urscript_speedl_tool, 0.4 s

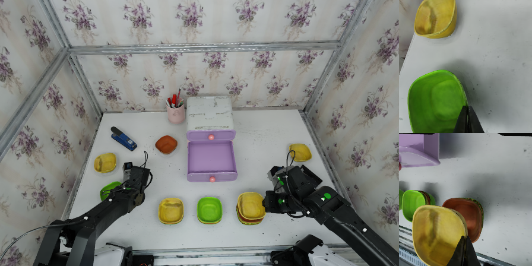R 232 744 298, -34 88 32, 94 34 7, 3. L -296 830 383, -47 75 46, 88 35 34, 4. Camera 877, 0 77 64, 100 0 0

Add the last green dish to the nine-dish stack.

speedl(in_tool([0.000, 0.000, 0.000, 0.00, 0.00, 0.00]), a=5) # right
rq_move(255) # right
speedl(in_tool([0.024, -0.024, -0.055, -0.10, -0.03, 0.22]), a=5) # left
rq_move(255) # left
